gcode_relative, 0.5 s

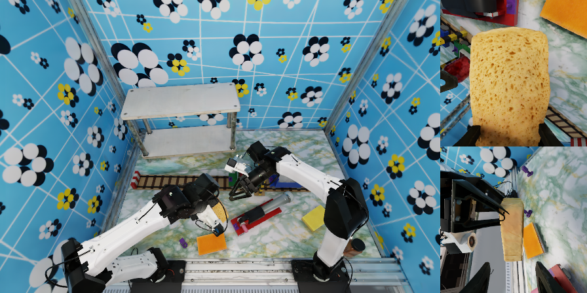R 214 23 207, -44 79 -44, 65 -6 -76, 54. L 192 115 197, 42 -24 -87, -45 78 -43, 55. Camera -115 62 894, 64 1 -77, 0 -100 -1

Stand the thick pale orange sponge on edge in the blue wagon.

T1 G91 G1 X-22.8 Y32.0 Z-21.4 A-0.9 B0.0 C0.8 S54.2
T2 G91 G1 X0.0 Y0.0 Z0.0 A0.0 B0.0 C0.0 S44.0
